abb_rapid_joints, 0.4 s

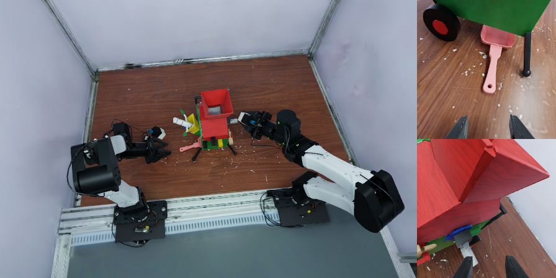R joints 28 53 22 16 -15 -38, 269 -112 184, 70 66 -27, 68 -50 54, 29. L joints 9 88 32 -28 57 72, 234 200 48, 20 -82 -53, -94 -32 15, 38. Camera -199 45 936, 46 -2 -89, -9 -100 -2
T_ROB_R: MoveAbsJ [27.9,52.8,21.6,15.5,-15.3,-38.1], vmax, fine, tool0;
T_ROB_R: g_MoveTo 29.1;
T_ROB_L: MoveAbsJ [9.2,88.3,32.0,-27.7,57.2,72.5], vmax, fine, tool0;
T_ROB_L: g_MoveTo 37.8;

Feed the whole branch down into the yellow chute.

T_ROB_R: g_MoveTo 28.8;
T_ROB_L: MoveAbsJ [4.0,93.7,31.7,-19.1,58.9,78.2], vmax, fine, tool0;
T_ROB_L: g_MoveTo 38.3;
